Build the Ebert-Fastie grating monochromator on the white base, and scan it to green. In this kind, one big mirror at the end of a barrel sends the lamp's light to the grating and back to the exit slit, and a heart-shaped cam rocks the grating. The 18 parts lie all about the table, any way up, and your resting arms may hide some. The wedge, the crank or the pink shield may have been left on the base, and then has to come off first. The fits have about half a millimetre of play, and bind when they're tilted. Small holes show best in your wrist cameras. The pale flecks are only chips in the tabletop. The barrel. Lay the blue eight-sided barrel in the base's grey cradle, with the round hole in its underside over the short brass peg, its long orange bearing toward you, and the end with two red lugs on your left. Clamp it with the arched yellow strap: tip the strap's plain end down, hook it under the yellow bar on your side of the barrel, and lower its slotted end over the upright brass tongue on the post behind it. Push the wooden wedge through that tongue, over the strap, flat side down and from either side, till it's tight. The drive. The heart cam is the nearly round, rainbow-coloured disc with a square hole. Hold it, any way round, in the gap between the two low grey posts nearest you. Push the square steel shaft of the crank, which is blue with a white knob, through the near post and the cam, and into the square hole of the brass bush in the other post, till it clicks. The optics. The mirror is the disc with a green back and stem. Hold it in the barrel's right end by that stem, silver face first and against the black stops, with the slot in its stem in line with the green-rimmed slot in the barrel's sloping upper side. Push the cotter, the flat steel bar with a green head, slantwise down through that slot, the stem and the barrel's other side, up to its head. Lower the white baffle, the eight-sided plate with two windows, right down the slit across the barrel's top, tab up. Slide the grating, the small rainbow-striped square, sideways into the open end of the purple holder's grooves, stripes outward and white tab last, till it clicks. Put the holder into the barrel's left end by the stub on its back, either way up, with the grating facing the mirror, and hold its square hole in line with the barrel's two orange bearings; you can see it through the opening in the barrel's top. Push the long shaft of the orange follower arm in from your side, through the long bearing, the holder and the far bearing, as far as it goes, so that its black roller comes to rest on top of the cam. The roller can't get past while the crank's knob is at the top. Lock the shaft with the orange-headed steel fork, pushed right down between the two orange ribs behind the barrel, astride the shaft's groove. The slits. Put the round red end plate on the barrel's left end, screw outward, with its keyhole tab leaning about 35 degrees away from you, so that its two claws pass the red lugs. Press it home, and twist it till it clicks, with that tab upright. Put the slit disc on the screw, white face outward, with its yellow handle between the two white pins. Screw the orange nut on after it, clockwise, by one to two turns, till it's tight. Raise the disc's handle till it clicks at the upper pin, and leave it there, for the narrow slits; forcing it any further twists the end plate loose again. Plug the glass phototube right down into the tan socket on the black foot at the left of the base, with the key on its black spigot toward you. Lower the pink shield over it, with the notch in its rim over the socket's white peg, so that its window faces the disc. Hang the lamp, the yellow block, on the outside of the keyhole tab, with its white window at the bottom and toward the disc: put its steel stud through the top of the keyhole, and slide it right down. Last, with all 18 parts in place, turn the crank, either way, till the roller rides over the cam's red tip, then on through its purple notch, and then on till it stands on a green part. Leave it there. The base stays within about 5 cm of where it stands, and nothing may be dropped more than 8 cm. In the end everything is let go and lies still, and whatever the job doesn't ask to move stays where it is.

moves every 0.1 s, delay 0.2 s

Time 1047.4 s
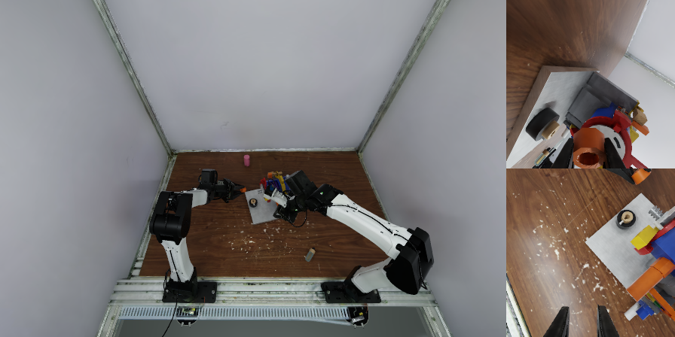C550 R521684343451584522548505588026 L487706387586540532515420558026

L513483473513510476490
L510484480514509483490
L509482481520508488490
L509482482524507491490
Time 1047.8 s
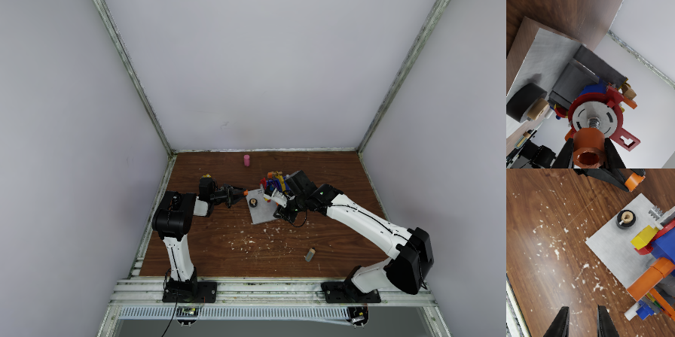C550 R521684343451584522548505588026 L490703380594517530497418558026

L508488483520506493490
L511494489514504495490
L513494495509503497490
L514496498507502498490
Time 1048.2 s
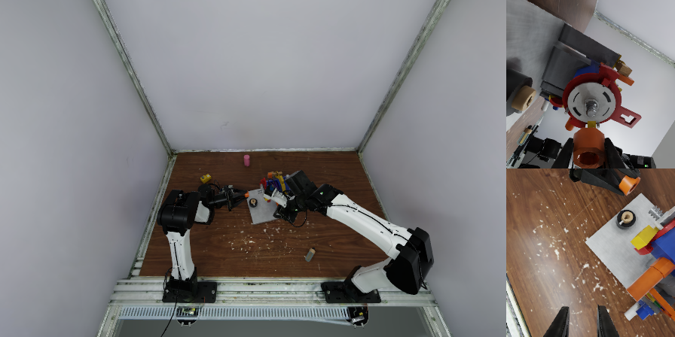C550 R521684343451584522548505588026 L491700376596505527492411544026

L513499501504501499490
L511501503503500499490
L510501506
L510502506
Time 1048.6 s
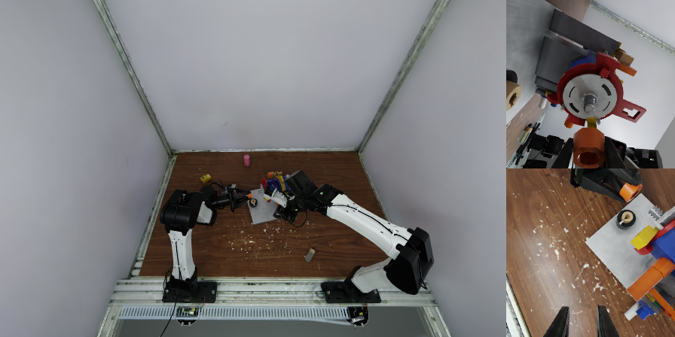C550 R521684343451584522548505588026 L495698374597502524492409540026

L508503506
L506504504
L503504504
L503504503
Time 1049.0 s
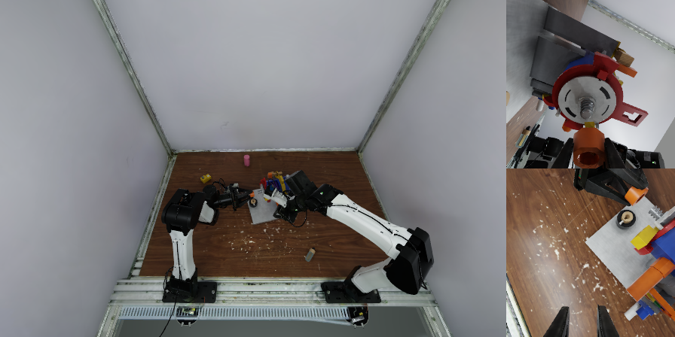C550 R521684343451584522548505588026 L497698375597502524492408539026

L503504503
L503504503
L502504503
L503504503
L503504503
L502504503
L502504503
L502504503
L502504503
L503504503
L502502502
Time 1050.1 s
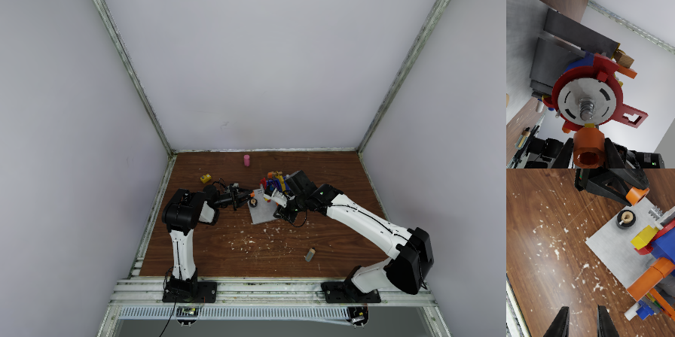C550 R521684343451584522548505588026 L497698375597502525492409539026

L502499501
L501497500
L501498501
L501498500
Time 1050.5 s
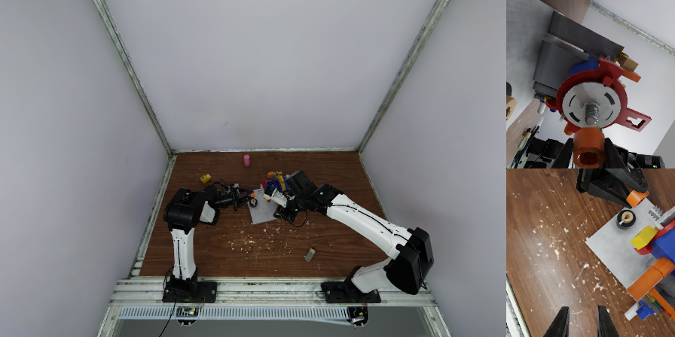C550 R521684343451584522548505588026 L498700376597502525492409540026

L501498500
L501498500
L501498500
L501498500
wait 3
